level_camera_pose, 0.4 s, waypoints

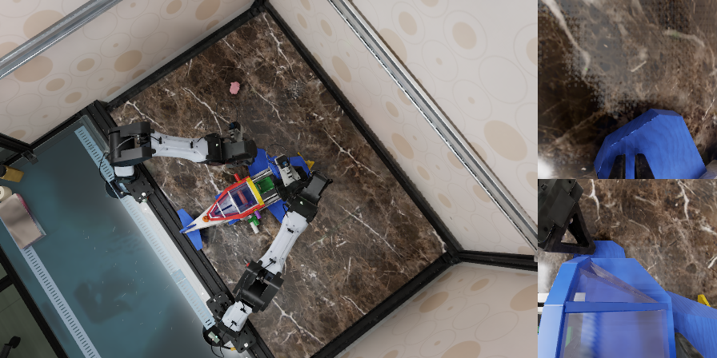R 48 1234 207, -36 72 60, 87 3 49, 58. L -67 1320 283, 41 90 14, 90 -42 12, 7. Camera 1346, 0 99 15, 100 0 0
R512809302464572560587503549058 L483830321541590514590458512007

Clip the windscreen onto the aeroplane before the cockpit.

R514809300466572561588500548055 L479836321533593513593465511007
